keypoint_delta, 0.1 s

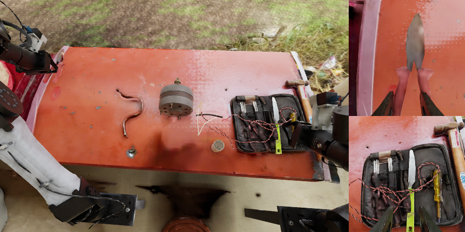R 324 483 193, -7 73 68, 99 14 -5, 38. L -472 490 436, 5 92 38, 100 -6 1, 37. Camera 575, -3 90 44, 100 4 0

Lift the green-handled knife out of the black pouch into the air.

R501512497510510492501505492 L492530500458508488531502492
